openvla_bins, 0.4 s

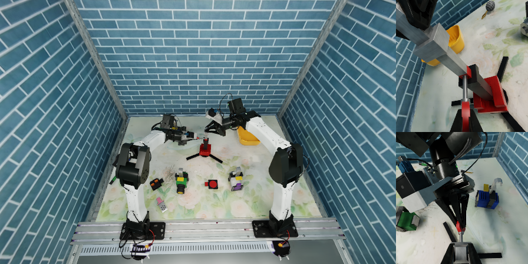R 50 -15 849, -86 25 44, 10 -77 63, 15. L -15 34 917, 89 14 43, -9 98 -15, 8. Camera 877, 1 -64 -77

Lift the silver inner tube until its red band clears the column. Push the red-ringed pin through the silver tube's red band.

128 128 128 128 128 128 0 137 129 128 126 126 127 0
